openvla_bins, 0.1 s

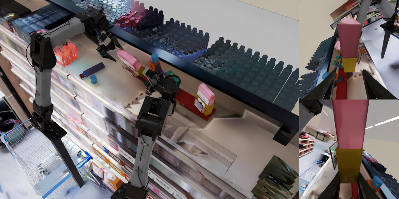R -35 -122 1126, -77 -56 32, 61 -78 10, 36. L -147 -212 1122, 78 63 -5, -63 77 -11, 62. Camera 1023, 0 -66 -75

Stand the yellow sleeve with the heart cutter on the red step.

128 128 128 128 128 128 0 128 128 128 128 128 128 171
